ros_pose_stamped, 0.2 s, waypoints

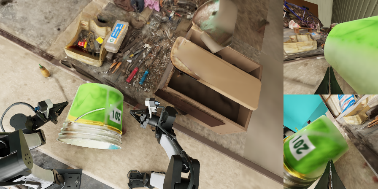R 325 -105 134, 34 93 -12, 71 -34 -62, 0. L 352 217 118, 65 -76 -2, -75 -65 9, 0. Camera 144 20 908, 33 -21 -92, 1 -98 22
right_pose: {position: {x: 0.3248, y: -0.1051, z: 0.1339}, orientation: {x: -0.722, y: -0.202, z: -0.383, w: 0.540}}
right_gripper: {position: 0.0000}
left_pose: {position: {x: 0.3521, y: 0.2171, z: 0.1180}, orientation: {x: 0.663, y: -0.267, z: 0.622, w: 0.321}}
left_gripper: {position: 0.0000}

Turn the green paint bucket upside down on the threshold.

right_pose: {position: {x: 0.3297, y: -0.0763, z: 0.1285}, orientation: {x: -0.733, y: -0.199, z: -0.369, w: 0.536}}
left_pose: {position: {x: 0.3517, y: 0.1996, z: 0.1253}, orientation: {x: 0.658, y: -0.276, z: 0.635, w: 0.297}}
